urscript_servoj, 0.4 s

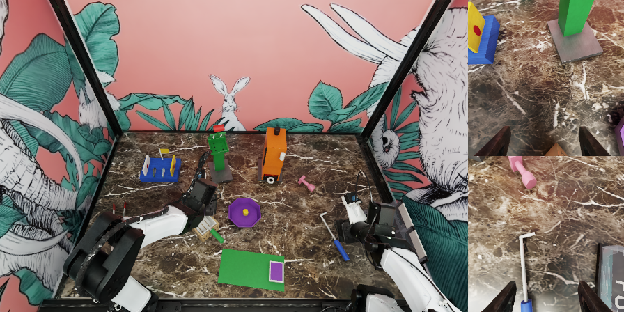R joints -11 54 21 -18 -9 -19, 257 -321 79, 64 5 -76, 17 -98 9, 64. L joints -30 88 41 -3 -21 -21, 346 167 77, 69 0 -72, -3 -100 -4, 70. Camera -129 65 887, 64 -1 -77, 0 -100 2
servoj([-0.1893, 0.9410, 0.3748, -0.3164, -0.1651, -0.3287]) # right
rq_move(82) # right
servoj([-0.5247, 1.5359, 0.7073, -0.0477, -0.3742, -0.3608]) # left
rq_move(67) # left

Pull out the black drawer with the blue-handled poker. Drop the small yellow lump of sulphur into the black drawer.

servoj([-0.2793, 0.8395, 0.4699, -0.7153, -0.2524, -0.5104]) # right
rq_move(104) # right
servoj([-0.6836, 1.6575, 0.9601, -0.3819, -0.4177, -0.5887]) # left
rq_move(88) # left
